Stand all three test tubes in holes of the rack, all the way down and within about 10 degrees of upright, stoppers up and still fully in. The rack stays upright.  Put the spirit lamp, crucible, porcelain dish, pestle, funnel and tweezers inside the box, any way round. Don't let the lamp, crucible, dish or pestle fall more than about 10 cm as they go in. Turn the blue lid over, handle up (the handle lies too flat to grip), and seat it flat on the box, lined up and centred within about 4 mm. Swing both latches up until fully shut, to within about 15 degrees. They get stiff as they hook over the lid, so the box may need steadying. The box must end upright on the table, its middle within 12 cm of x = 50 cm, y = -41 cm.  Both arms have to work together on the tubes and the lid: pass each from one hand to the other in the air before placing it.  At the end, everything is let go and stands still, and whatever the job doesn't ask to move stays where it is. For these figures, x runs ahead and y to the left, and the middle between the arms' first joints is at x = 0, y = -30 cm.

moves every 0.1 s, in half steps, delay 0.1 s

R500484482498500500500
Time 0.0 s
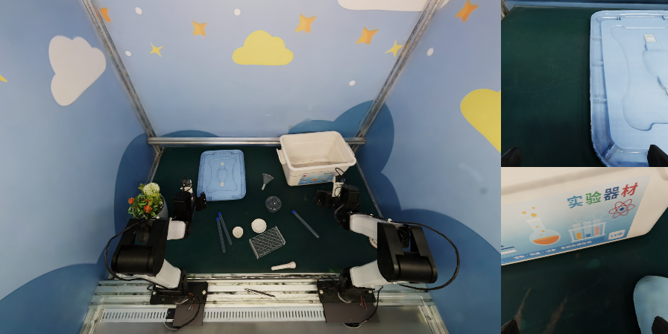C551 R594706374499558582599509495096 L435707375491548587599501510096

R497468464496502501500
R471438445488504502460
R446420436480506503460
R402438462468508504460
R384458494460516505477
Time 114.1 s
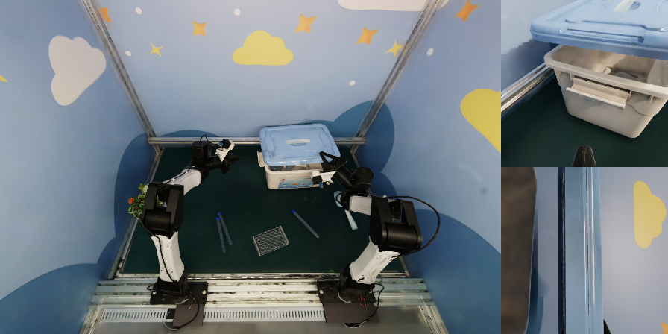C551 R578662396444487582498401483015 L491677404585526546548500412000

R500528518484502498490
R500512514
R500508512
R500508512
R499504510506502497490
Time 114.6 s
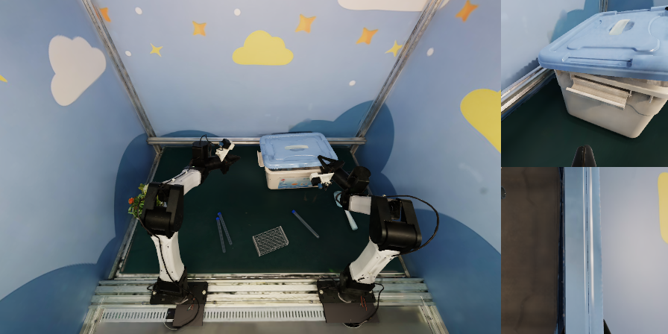C551 R578669397445496583498400494015 L491677404585526546548500412000

R505502507
R513502508504500499490
R513508506502500504490
R509514505501500506490
R509512495501498506490
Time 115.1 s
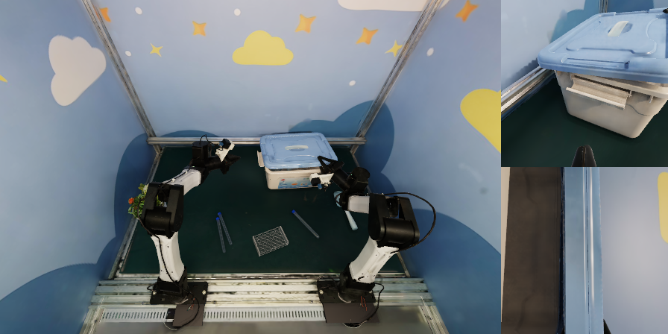C551 R578670398445494583499400492015 L491677404585526546548500412000

R508508485
R505504479
R502502482
R500500486
R499500490
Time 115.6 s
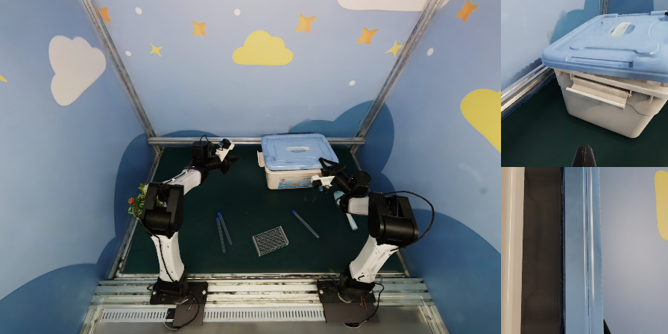C551 R580672396445492583501400491015 L491677404585526546548500412000

R499500492
R499500492
R499500492
R499500492
R499500494
hold
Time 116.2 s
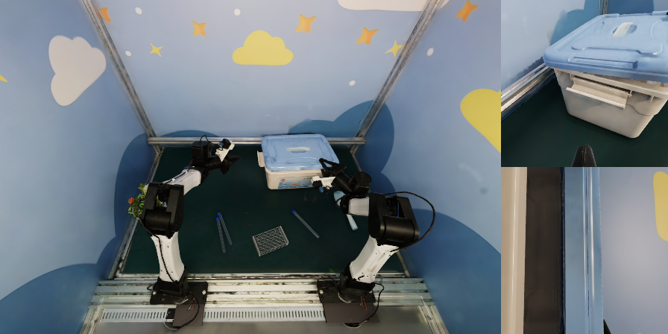C551 R580671395445492583501400491015 L491677404585526546548500412000

hold
hold
hold
hold
hold
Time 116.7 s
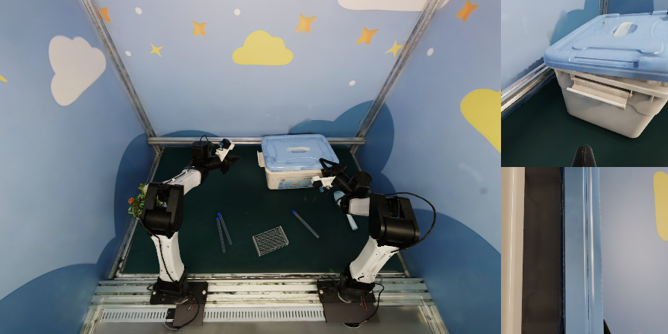C551 R580671395445492583501400491015 L491677404585526546548500412000

R500502500498498500514
R500502500498498500512
R500502500498498500510
R498504502
R499504504
R499502504
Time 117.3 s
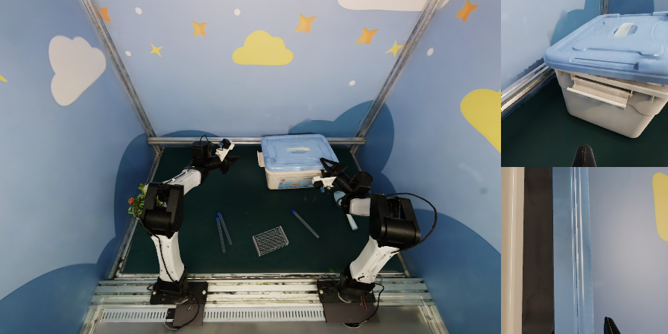C551 R580671394444493582502400493026 L491677404585526546548500412000

R503506490
R509508477
R513512460
R518512451
R518506449
R516500450506498497500
R513494456510498497500
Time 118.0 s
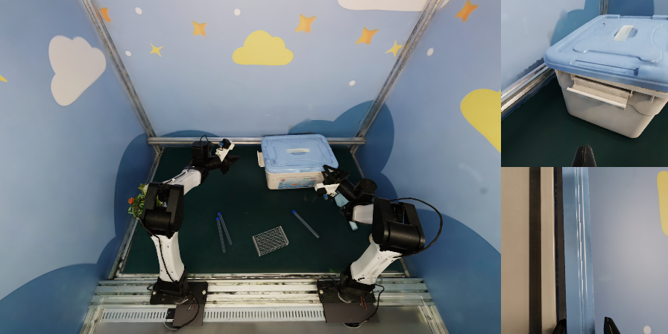C551 R583675387445496583502400497026 L491677404585526546548500412000

R509490461510498497500
R515486472501502510500 L504502499492494487540
R520484481489504522500 L508504501483488474540
R536486483465510543500 L514512498468480458540
R550494482445514561500 L518518498457474447531
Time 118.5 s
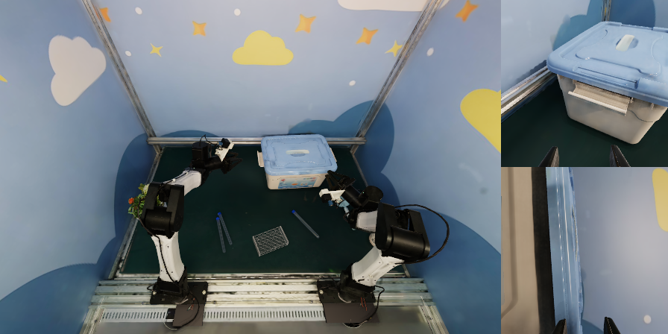C551 R587675380446495584508400500026 L492676404585522548550495414043

R562508480426518582500 L518518500452470438523
R566524480409520596500 L517516504449468432509
R563538488398520606500 L513518506447468430500
R558534497397520608500 L511518507447466428500
R549530506397520612540 L509514507447466428500
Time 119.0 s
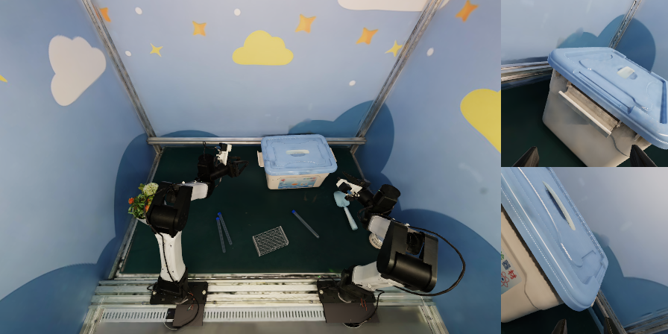C551 R600673376457510590555423534026 L496679402581508558555454430070

R541536509398518616540 L509514507447464428500
R530542514405512625526 L507516507447464428500
R523548521414508632505 L503518508447462428500
R512552533423506639500 L501524508447462428500
R504536544431504640500 L497528508447462428500
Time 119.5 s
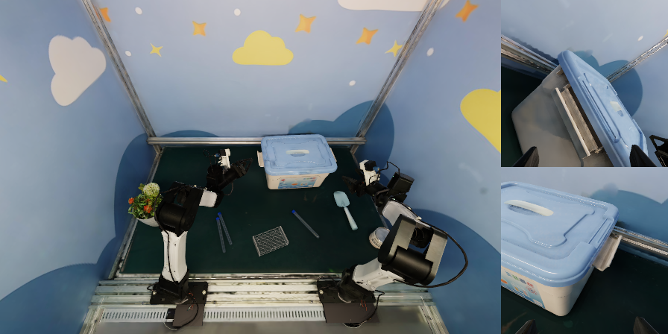C551 R610677380454527585588501547069 L502680402570498572539417460070

R500516561439506637500 L497528510447462428500
R501498572446506634500 L495530511445462428500
R500490581450508631500 L500530514454468441500
R498488583454508629500 L504530518464474456500
R492482578460506616500 L514530529474480473500
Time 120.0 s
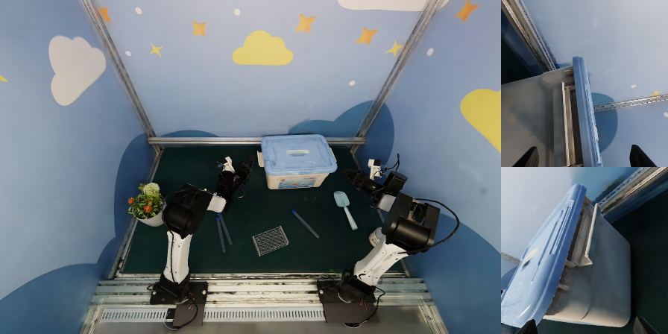C551 R612686391443517581553582520069 L506681402554497584509401491070

R491476572467506605500 L525524537484486484500
R490470566479502573500 L529520541489490491500
R488468562492502545500 L533520538489494495500
R486468562503502520500 L530526532490496499500
R482480563507504507500 L530528527490496501500
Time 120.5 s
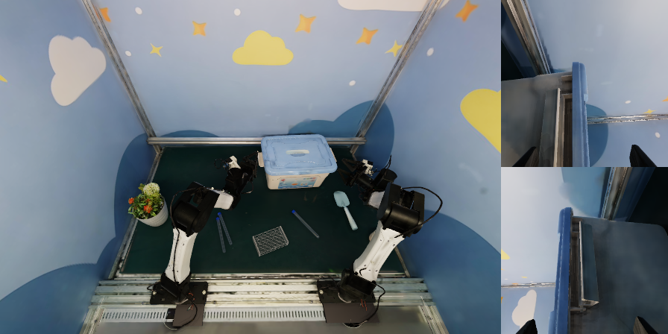C551 R609685402440503580503600498069 L511680408548496587499400496070

R480494563506504501500 L521532520490496501500
R480502563506504499500 L518528514492498501500
R483504557506506497500 L515522508
R486506552504506498500 L511518507
R493508541504506498500 L511518505
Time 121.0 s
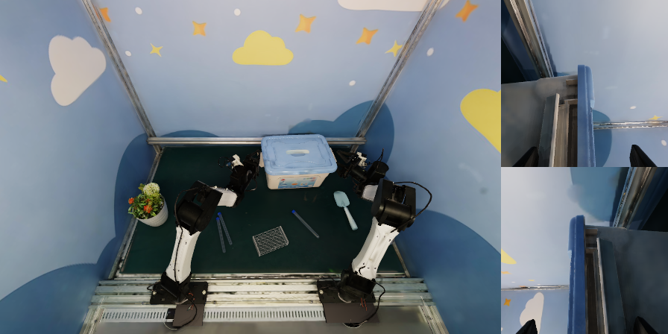C551 R604682411439500579499600500069 L514682411546499589500400498070

R496510535502506498500 L510518503
R499510526502504498500 L510518503
R501510522 L510518503
R503510520503504496500 L508516501
R500512518503504496500 L506510499
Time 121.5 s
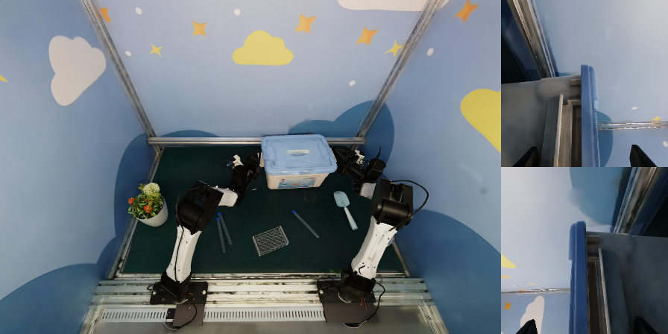C551 R603682414440500580499600499069 L514683411546499589500400499070

R500512516503504496500 L502504500
R500512516503502496500
R500510514505502495500 L496502502
R501504508505502495500
R501498504505502495500
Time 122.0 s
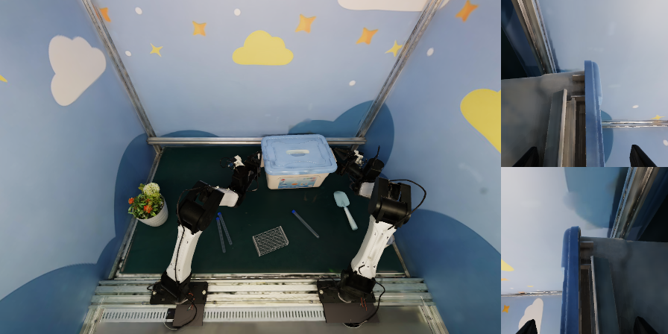C551 R603684416441501581499600498069 L515683411547499588500400500070

R500492500505500495500
R500492500
R500492500
R500492500
R500494498
